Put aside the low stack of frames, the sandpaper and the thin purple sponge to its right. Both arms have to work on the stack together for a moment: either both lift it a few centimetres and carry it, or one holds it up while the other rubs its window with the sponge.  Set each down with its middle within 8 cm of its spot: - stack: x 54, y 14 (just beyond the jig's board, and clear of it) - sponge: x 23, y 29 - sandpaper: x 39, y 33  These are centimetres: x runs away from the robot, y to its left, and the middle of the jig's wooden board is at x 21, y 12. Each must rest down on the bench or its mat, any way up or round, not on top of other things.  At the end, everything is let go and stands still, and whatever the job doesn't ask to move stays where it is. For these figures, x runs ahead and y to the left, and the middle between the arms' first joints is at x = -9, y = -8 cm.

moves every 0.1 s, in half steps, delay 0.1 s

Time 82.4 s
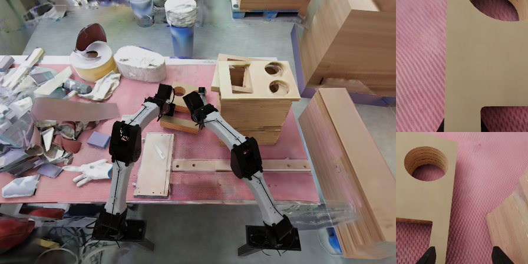C557 R510713422519569570598486487056 L459731435502582557598510481024

R449448417486502527500 L395482505504470502490
R449474429486502527500 L379482506504466502490
R454498443486502527500 L365478507504462504490
R457506453486502527500 L357478507504458504490
R457504457486502527500 L361476505504456504490
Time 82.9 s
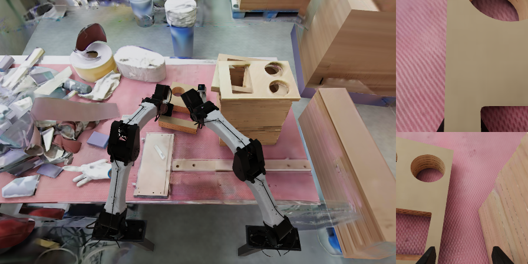C557 R509706417519569570598486487056 L456732436505582557597508479024

R457502457488502529500 L359476505506456504490
R455500459488502529500 L357476505506454504490
R455500459490502529500 L357474505506454504490
R455500459490502529500 L357474507506454506490
R454500461490502529500 L357474507506454506490
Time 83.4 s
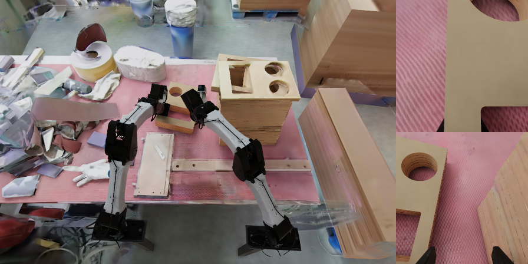C557 R509706416519569570598485488056 L453732436506582557597508478024

R454500461490502529500 L357474507506452506490
R452500461490502529500 L355474507506452506490
R452500461490502529500 L359474505506452506490
R452500461490502529500 L363474505506450504490
R452500461490502529500 L368474503506450504490
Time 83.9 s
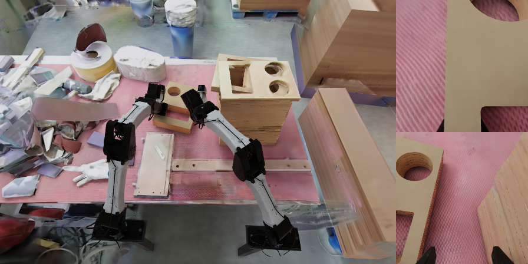C557 R509706416520569570598485487056 L450732437507582557597508476024

R452500461490502529500 L370474502506450504490
R456498463490502529500 L370474502506450504490
R462496471492502528500 L372474502506450504490
R475494482494504526500 L372474502504450506490
R485494491497506522500 L372474502504450504490
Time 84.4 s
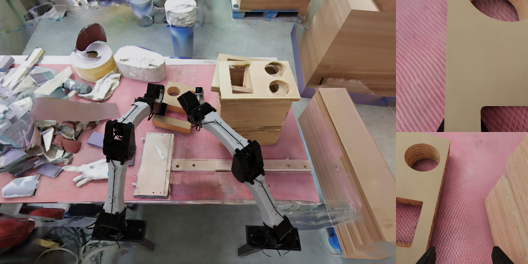C557 R505707412516572568599488489056 L450732437507582557597508476024

R486496493497506522500 L372474502504450504490
R486496495497506520500 L374474502504450504490
R486496495497504520500 L371474504506450504490
R486496497499504520500 L372474502504450504490
R486500495497504520500 L374474502504450504490
